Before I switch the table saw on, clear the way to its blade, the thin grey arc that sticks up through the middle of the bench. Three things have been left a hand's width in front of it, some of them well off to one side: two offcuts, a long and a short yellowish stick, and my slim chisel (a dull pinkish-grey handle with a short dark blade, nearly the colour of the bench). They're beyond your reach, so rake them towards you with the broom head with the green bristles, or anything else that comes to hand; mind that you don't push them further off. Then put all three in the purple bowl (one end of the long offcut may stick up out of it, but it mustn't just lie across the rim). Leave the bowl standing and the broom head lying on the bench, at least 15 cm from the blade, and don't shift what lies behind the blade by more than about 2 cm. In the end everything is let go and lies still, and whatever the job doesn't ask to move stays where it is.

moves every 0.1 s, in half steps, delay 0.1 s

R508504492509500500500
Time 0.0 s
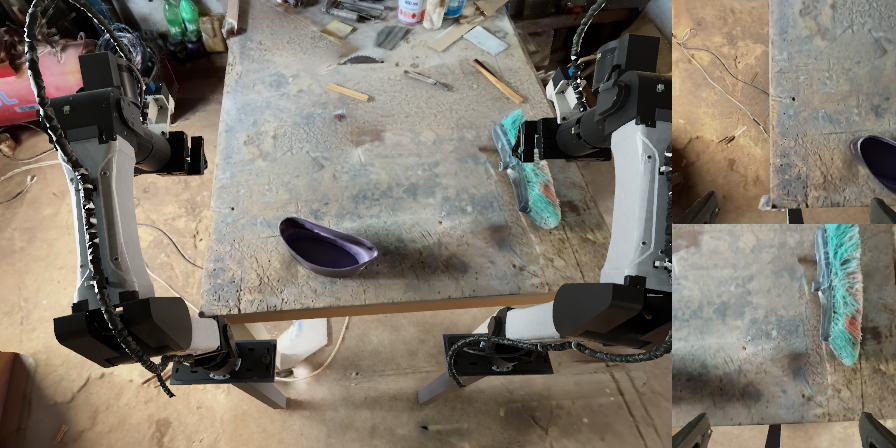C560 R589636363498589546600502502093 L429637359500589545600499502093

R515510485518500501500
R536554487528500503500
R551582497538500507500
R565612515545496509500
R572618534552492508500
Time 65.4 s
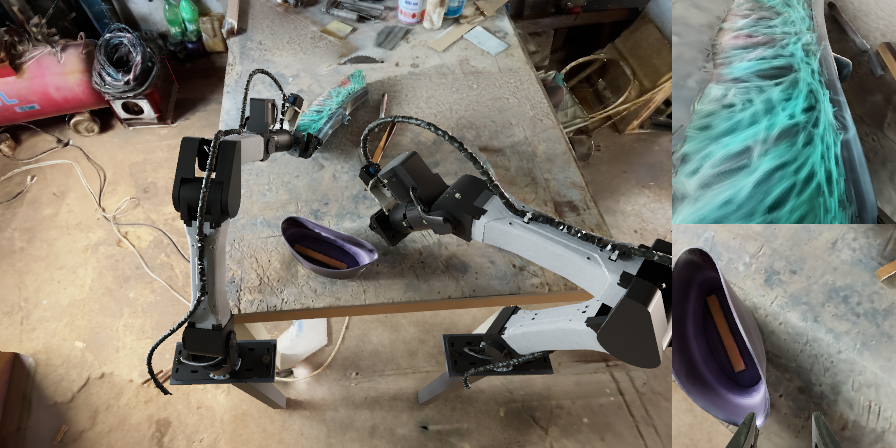C560 R522671350465585539578503562036 L482702433557558558579480443082

R668472521493584499500 L576522449488520507500
R668472516492584497500 L576520449488520507500
R668472514492582497505 L574518450488520507500
R663466514494582496505 L576516449490520507500
R658466518491580495505 L577514447490522507500
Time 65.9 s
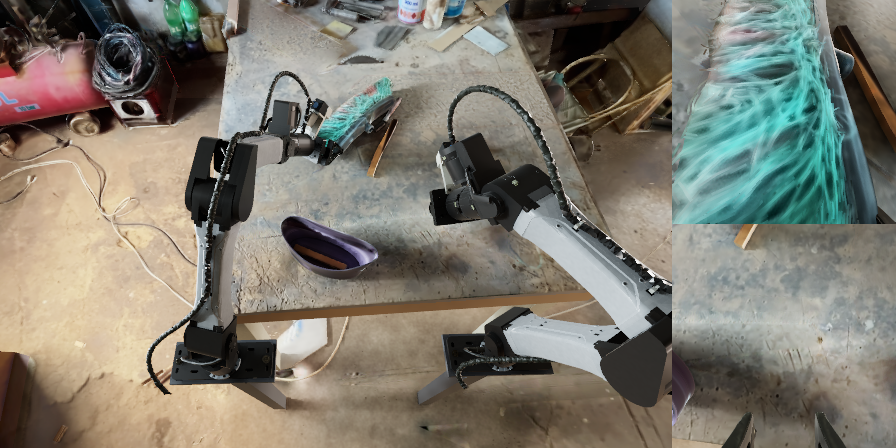C560 R558668356494589546600504506041 L498702427562561550573480434082

R652470523491578495500 L576514443492522506500
R640472522491572495500 L575514441492522506500
R629474516491564495500 L574516440490522507500
R595470509497548497500 L573516438490522507500
R570466505501534497500 L572516436491522508500
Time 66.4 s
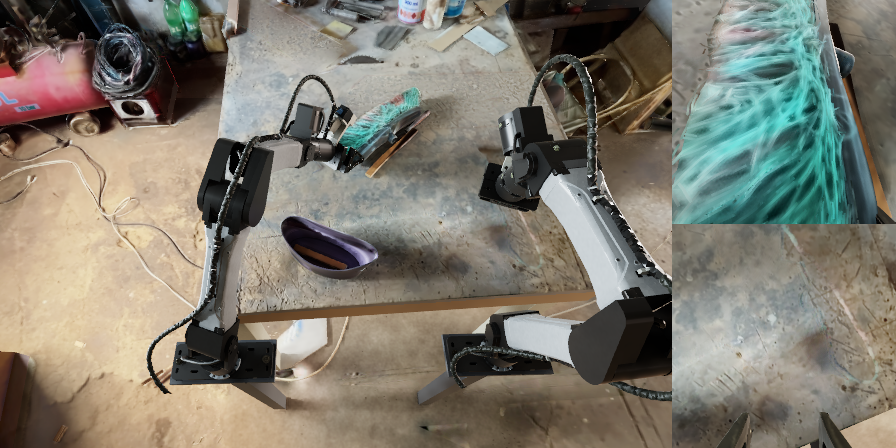C560 R582665360514592537593501463043 L511703420566562543566480428082

R537474499503518497500 L572514434492524508500
R521478498503510497500 L571514432492524508500
R514480498503506497500 L569514433492524508500
R513478499503506497500 L566514432492522508500
R513478499505504496500 L566514430492522508500
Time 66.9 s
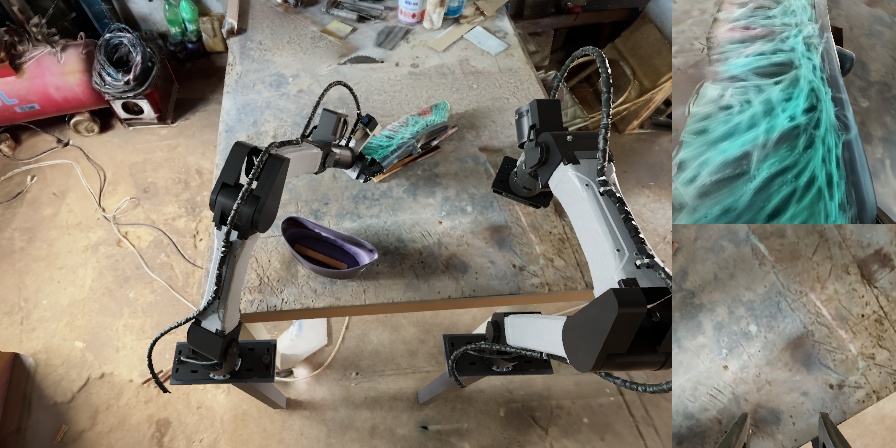C560 R587664360518592535589500454043 L526703411570563535557481420082

R512478502505504496500 L562514427492522508500
R511482500506504498500 L554514433492520508500
R506486499 L544514440492518508500
R504492498 L530514450491516508500
R502494499 L519514459491512508500
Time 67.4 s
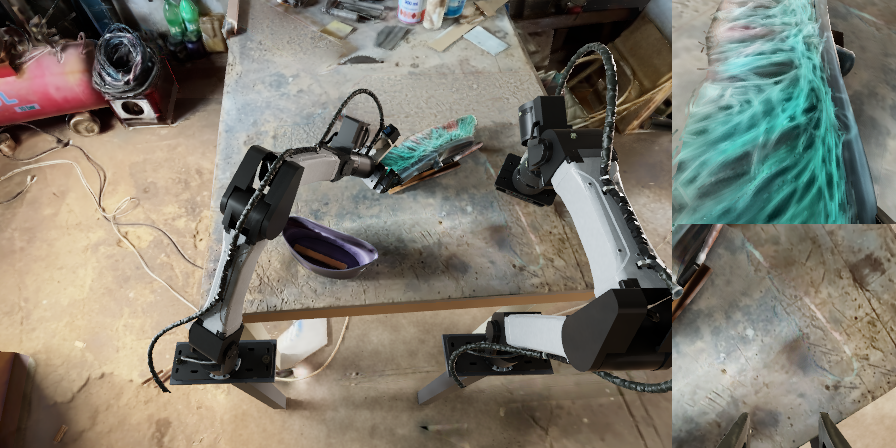C560 R589663361520591536588499453043 L535703403572563528550481416082

R500494500 L509516466492510506500
R500496500 L504518470492508506500
L502518471492508506500
L502518471492508506500
L502518471492508506500
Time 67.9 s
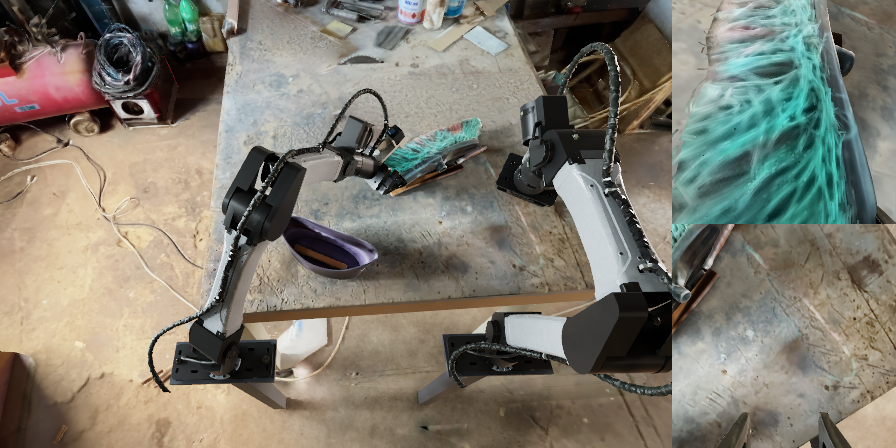C560 R589662361520591537588500452043 L537702402572564527549481415082

L502518471492508506500
L502518471492508506500
L501518473492508506500
L501514478493506505500
L501514482493504505500
L499514483493502503500
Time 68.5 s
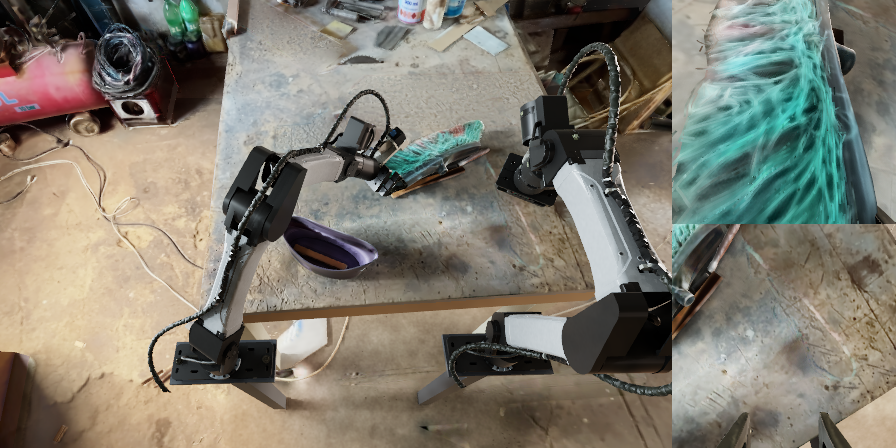C560 R589662361520591537588500452043 L537703401572565525547481414082

L498514486493502503500
L497512488494502502500
L497512488495500504500
L496512491
L497512493
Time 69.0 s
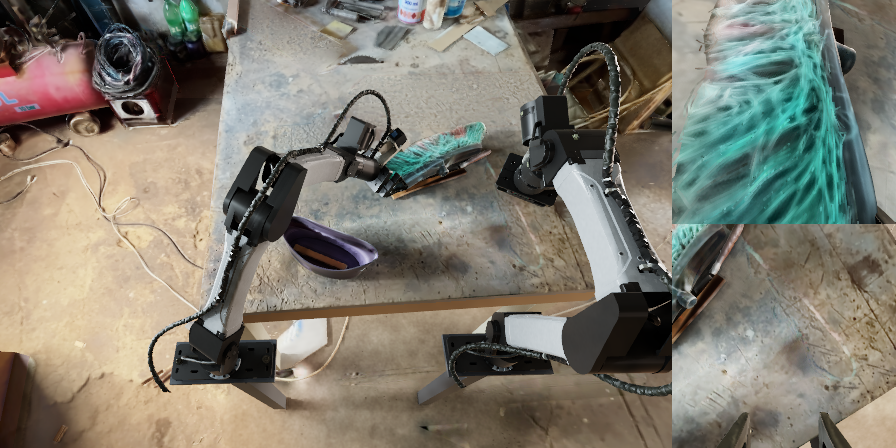C560 R589662361520591537588500452043 L538703400572565524546480414082

L495512493
L496510495
L497510497
L497508497
L497508497
L497508497
L495508498
L496508500
L496508500
L496508500
L496508500
L496508500
L496508500
L496506500
L490506507
L481506512498496501500
L463506529498492501500
L443506544498486501500
L422506560498482501500
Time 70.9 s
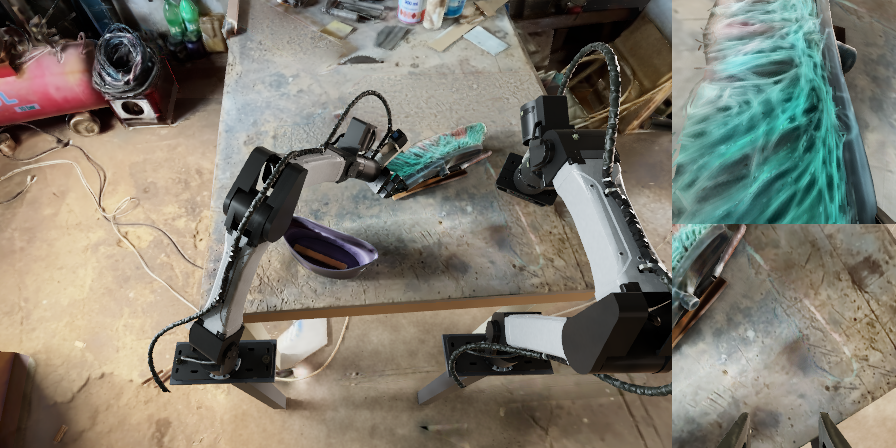C560 R589662361520591537588500452043 L538703399572565523546480414082

L404506575498476501500
L390504587502472504500
L383502597504468505500
L389496596508468503500
L398492592509466500500
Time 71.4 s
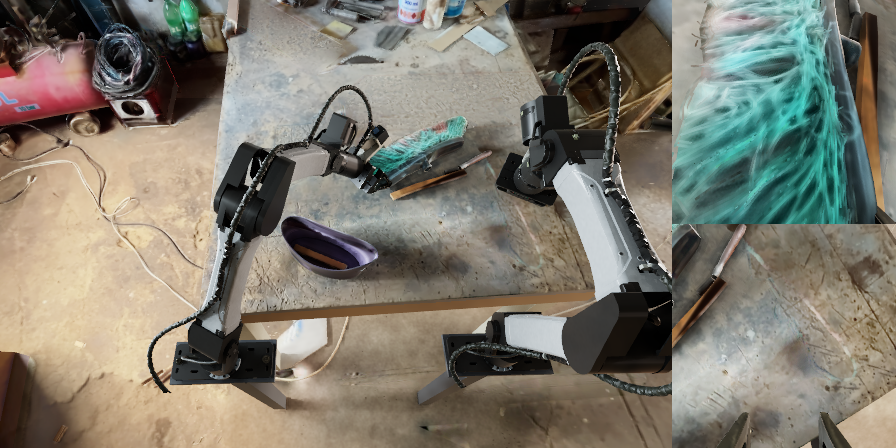C560 R589662361520591537588500452043 L526705404571567524550476417082

L416492582509470500500
L427492573509472500500
L441492565507474501500
L448492560507476501500
L451492558507478501500
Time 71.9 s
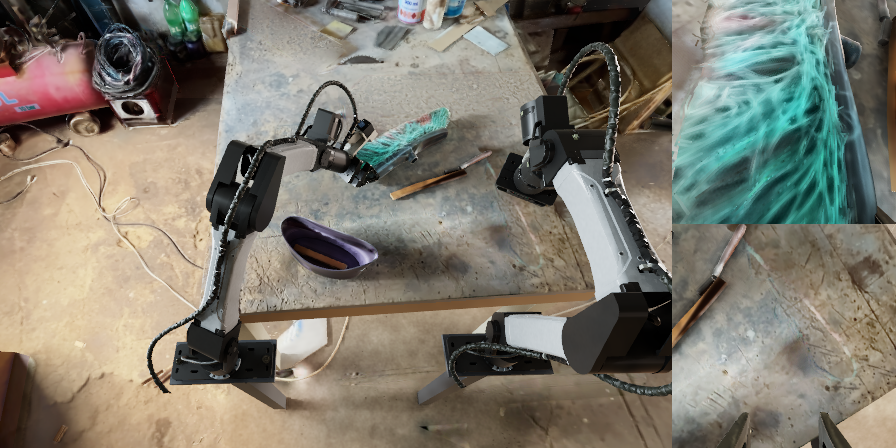C560 R589662361520591537588500452043 L520705409570567527554476419082

L450492556507478501500
L450492556507478501500
L451492558507478501500
L456492554507478501500
L469492544507484501500
L486492532507490501500
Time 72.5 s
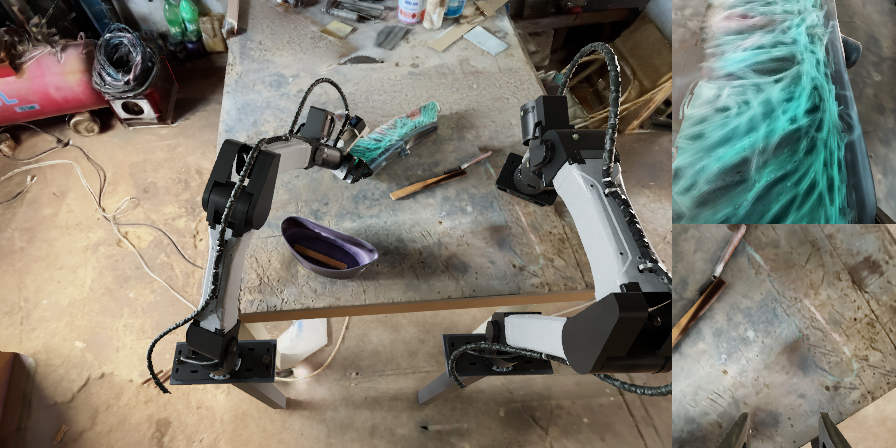C560 R589662361520591537588500452043 L514705413567567532560476423082

L495492524507494501500
L496492521509496500500
L499492518508498499500
L501492517508498499500
L502492514508500499500
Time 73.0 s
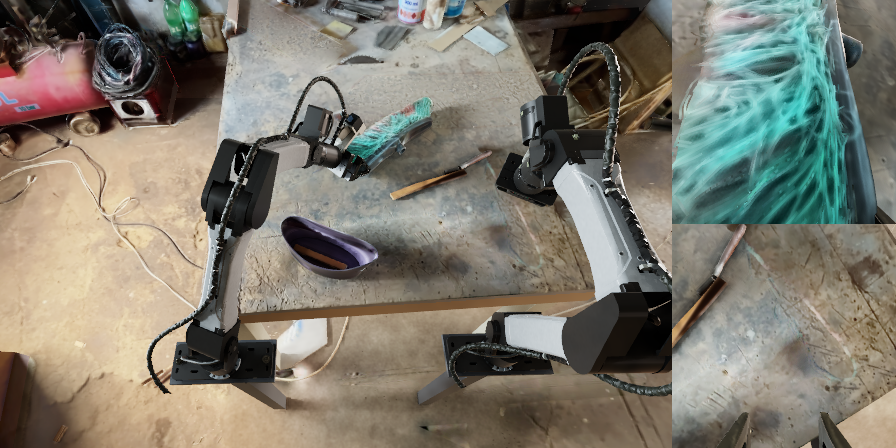C560 R589662361520591537588500452043 L513705414566567534563477426082

L503492512508502499500
L505492507506502499500
L507492501
L506492499
L506494499
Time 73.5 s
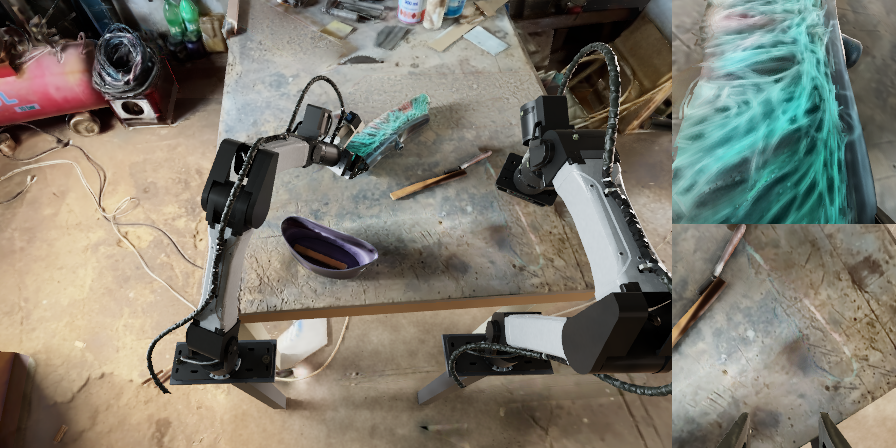C560 R589662361520591537588500452043 L513705416565567536564479426082

L507494497
L507494497
L507494497
L506494498
L506494498
L506494498
L506494498
R498506516498504501500 L506488498501502497514
R498512531498510501500 L506480499503502497512
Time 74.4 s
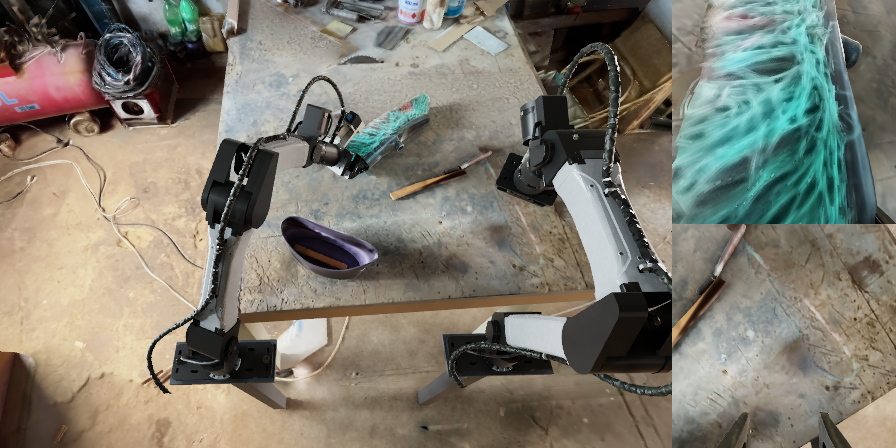C560 R589662361520591537588500452043 L512705416564567537564480426084

R495526574496524502500 L503454497505504496508
R497532613497538503500 L499430492506504493500
R496534646502548504500 L483410481504504494500
R496536657503554503500 L469390470504502494500
R495536655505556502500 L460362458499504494500
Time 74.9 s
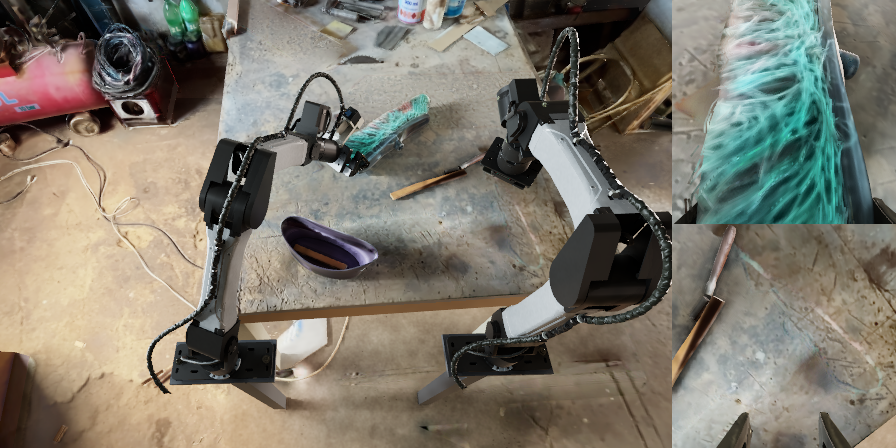C560 R588671377522594525579498439043 L511700418564565541564484425092

R496536652505558502500 L457354447496504495500
R498546636501554502500 L445354428490504498500
R501556617496552502500 L435356410486502497500
R505564581493536499500 L408374389482498499500
R508570549492524497500 L387400370480496500500
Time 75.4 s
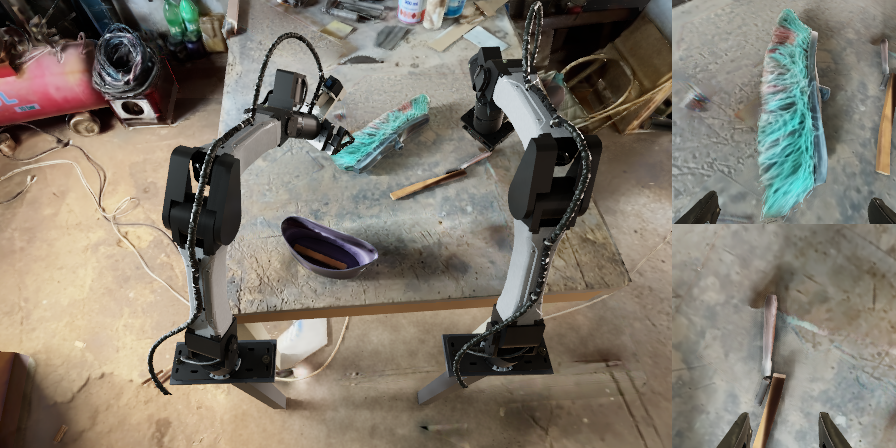C560 R587682410525594521557503418043 L499672414562562547567488426092

R512554517491514495500 L374430354477494501500
R511534510496508495500 L371450349475494502500
R508514509498504494500 L378454350475494502500
R508504508499504494500 L384450348477496501500
R507502506499504494500 L387450346476496500500
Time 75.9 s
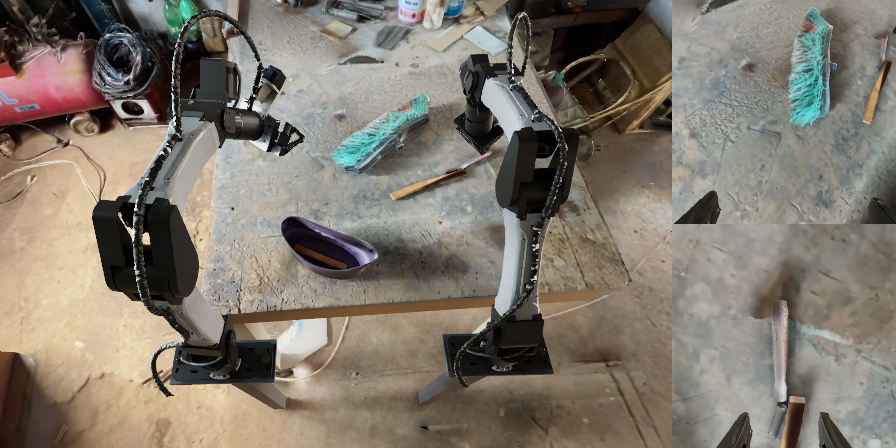C560 R587691414526595516551500414043 L470653395553566553576491435092

R508506503498504494500 L391452345475496498500
R507506501498502494500 L408458353474498496500
R507506501498502494500 L425454362478502494500
R506506499 L461460386483506492500
R504502498 L489470404484510489500
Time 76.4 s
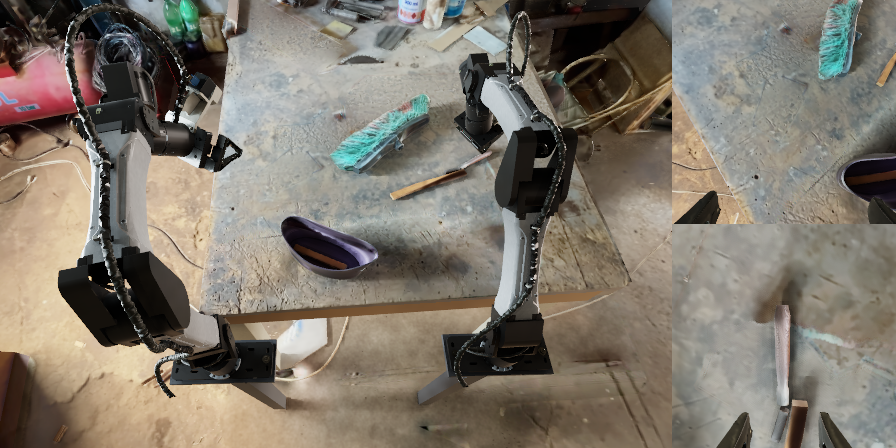C560 R588691414527595516551500414043 L442643376542572555583493445092

L515494435482512484500
L526512458479510481500
L527514471480508480500
L526512475483506481500
L528500475488504483500
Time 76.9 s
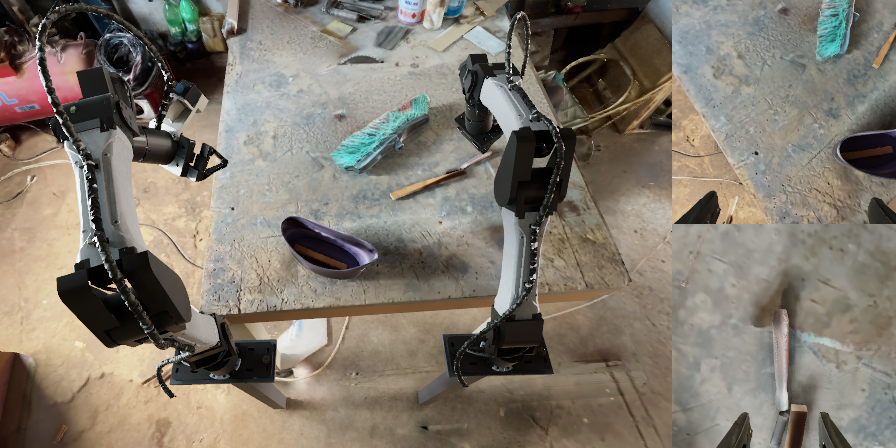C560 R588691415529595515550499413043 L439643371543576549582489444092

L527492473493504483500
L527490473493504483500
L527490473493504483500
L525490476494504485500
L520492480495502489500
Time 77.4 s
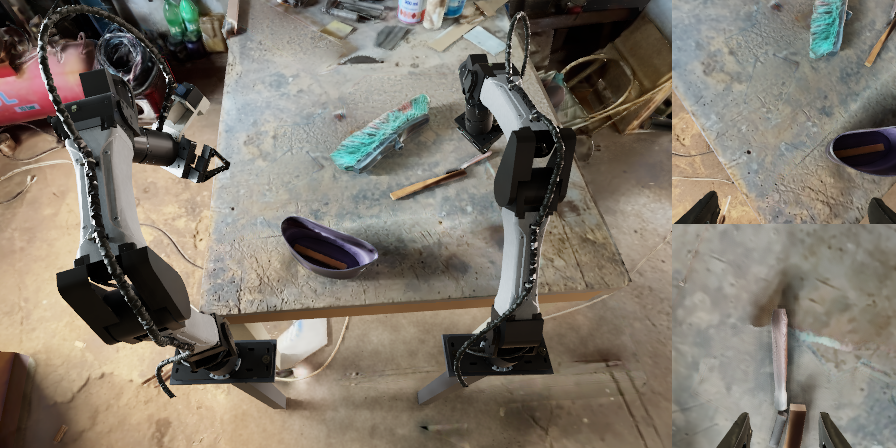C560 R588691414529595515550499413043 L440644370547575546581485443092

L511492486498500494500
L508492492
L503494497
hold
hold
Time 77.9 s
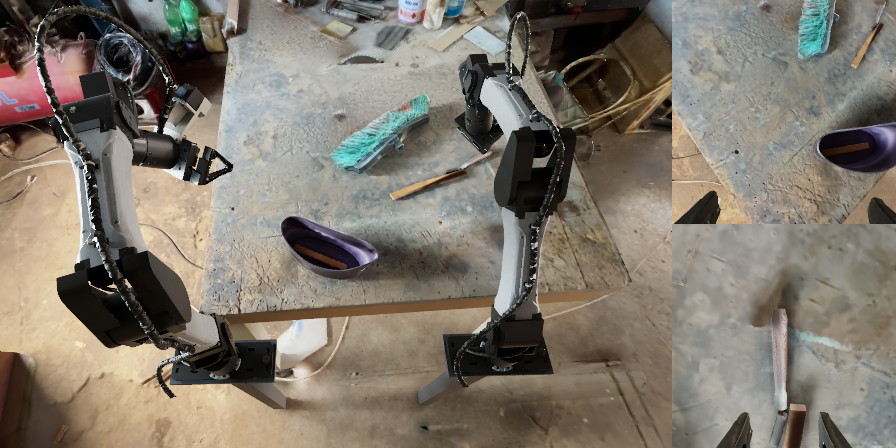C560 R588691414529595515550499413043 L442643367550574545580481443092

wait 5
L496502502
hold
hold
R502516504
R504530505
R506560508
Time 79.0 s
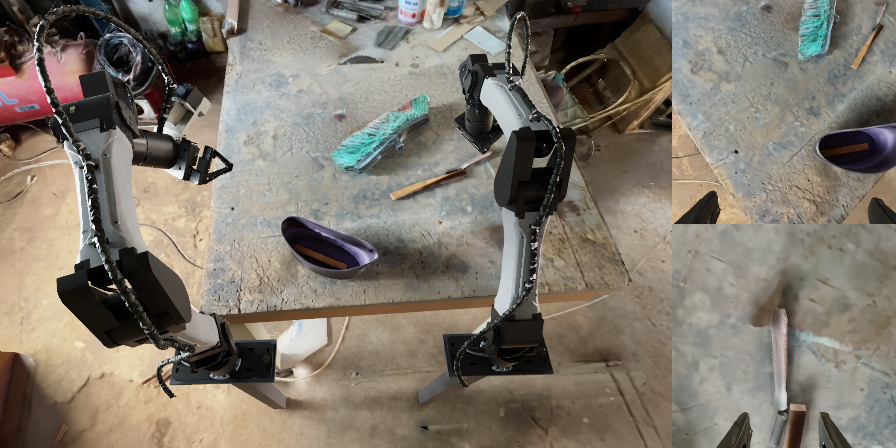C560 R588691415529595515550499413043 L442643367550574545580481443092

R508590509
R511598510
R514596511
R511572510
R508548509
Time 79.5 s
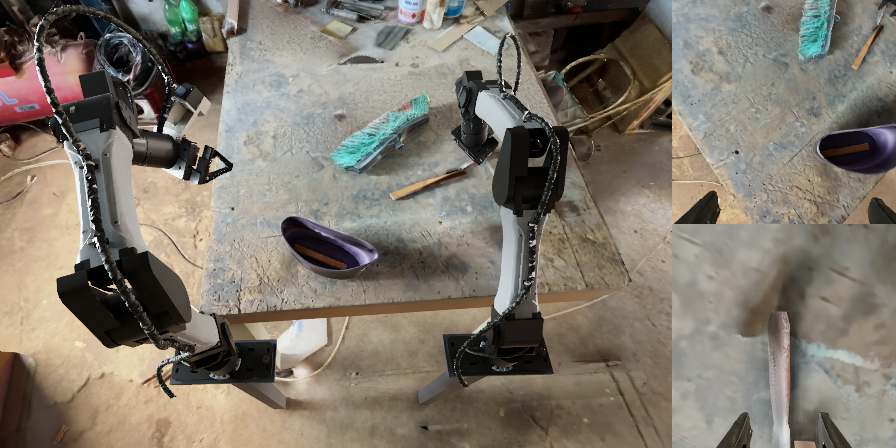C560 R590704415529595514549498413043 L442643368550574545580481443092

R505530507
R502524504
R503526497
R501526493496496500500
R503526492494496501500
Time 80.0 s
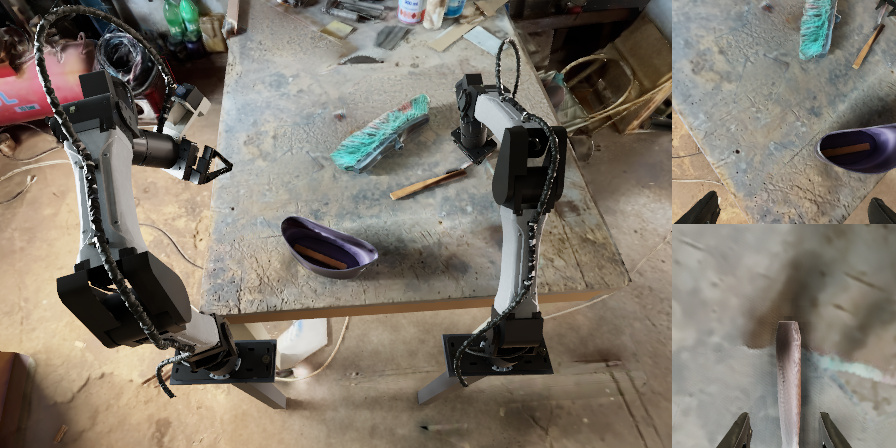C560 R590706417529594517549501413043 L442643368549574545580481444092

R502526490494496501500
R501520493
R502514495
R499506498
hold
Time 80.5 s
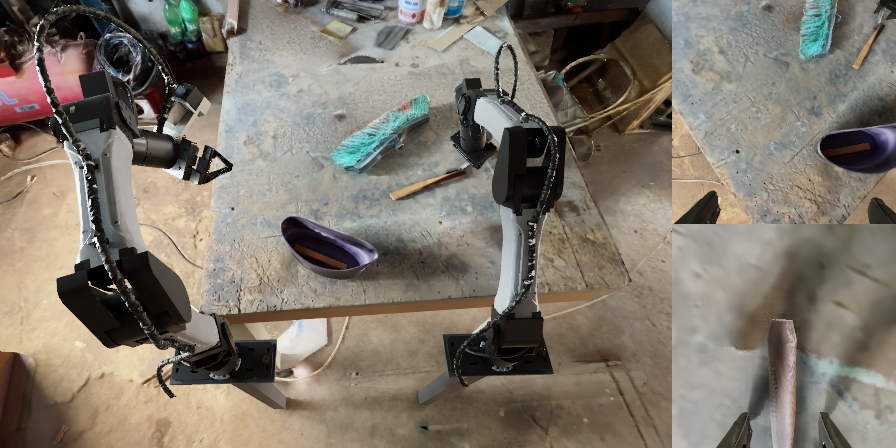C560 R590709416529595515550498414043 L442643368549574545580481444092

hold
hold
hold
R499502498500500500463
R499502498500500500463
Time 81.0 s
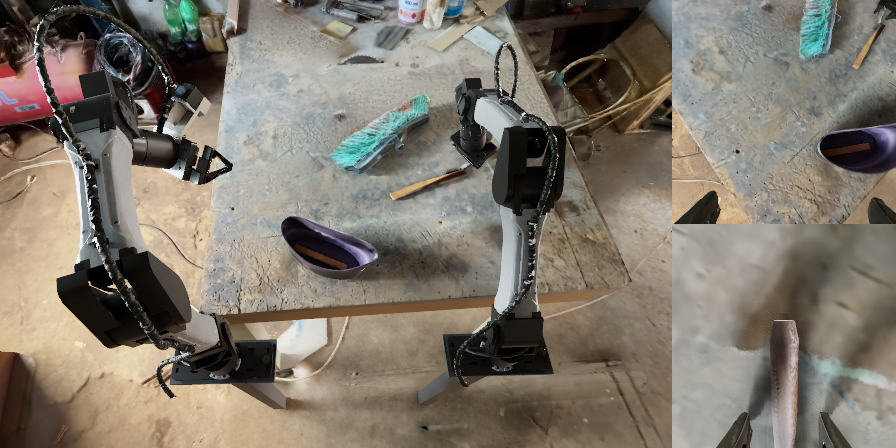C560 R590709417528595516551499414035 L442643368549574545580481444092

R500502496498500501481
R499502494498500501494
R499502494498500501494
R499502494498500501494
R498466496503500501490
R496430500509500500490
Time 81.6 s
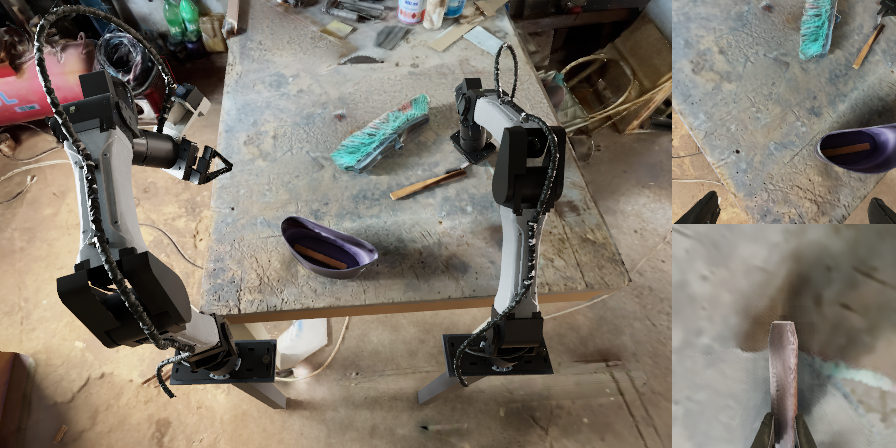C560 R590709417528594516551500414014 L442643368549574545580481443092

R491394495509500500490
R486358493509500500490
R471320489513494499490
R461294484517488499490
R424312457514466498490
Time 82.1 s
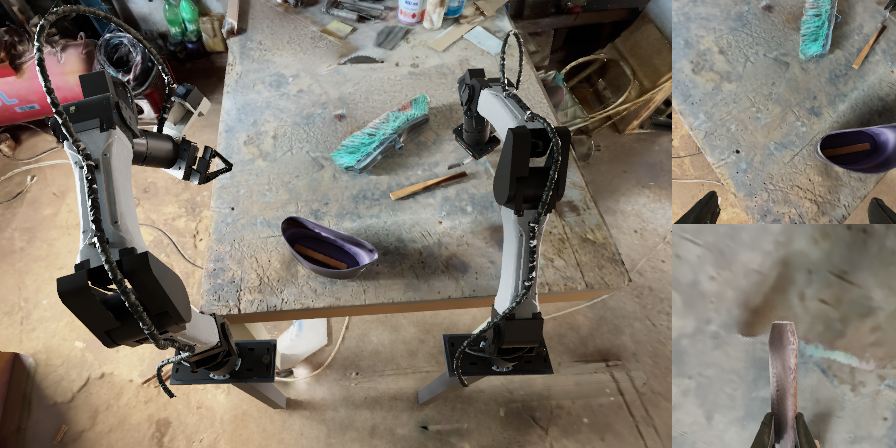C560 R589696415527595515552499414014 L442643368549574545580481443092

R396340432510446498490
R378386415506430498490
R373420413504422498490
R376446421504418500490
R377456433509418500490
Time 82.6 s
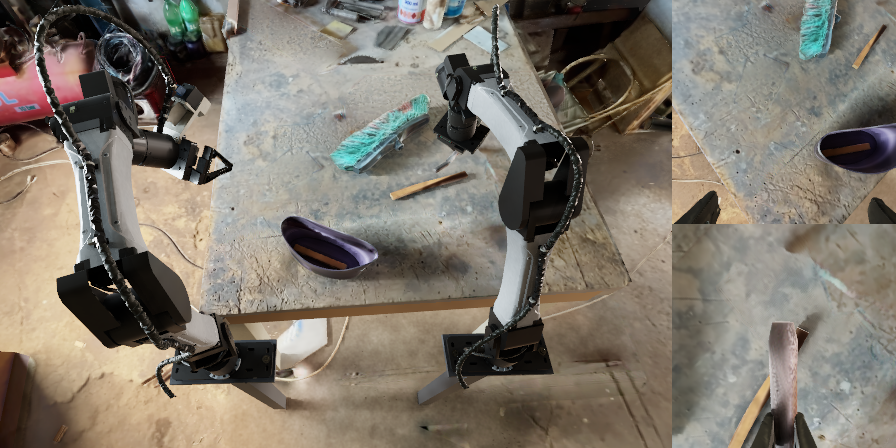C560 R566680398520596521582496442014 L442643368549574545580481443092

R373456439512416503490
R371454443516416506490
R370452441517416508490
R370452441517418508490
R369454439517418508490
